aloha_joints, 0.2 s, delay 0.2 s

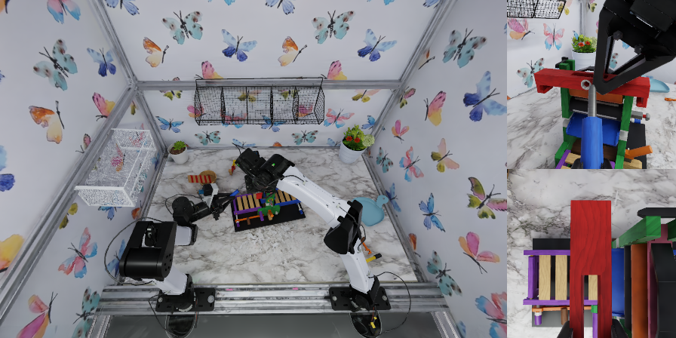R joints 51 125 133 -75 18 36, 348 51 208, 46 11 -88, 20 -98 -2, 24. L joints -2 91 21 74 61 -7, 312 150 185, 46 -89 3, -89 -45 5, 12. Camera -117 68 881, 63 0 -78, -1 -100 0
[-0.033, 1.582, 0.372, 1.287, 1.071, -0.119, 0.13, 0.895, 2.190, 2.326, -1.315, 0.308, 0.636, 0.25]

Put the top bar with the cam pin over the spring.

[-0.032, 1.587, 0.369, 1.280, 1.076, -0.119, 0.00, 0.880, 2.127, 2.259, -1.281, 0.324, 0.609, 0.00]
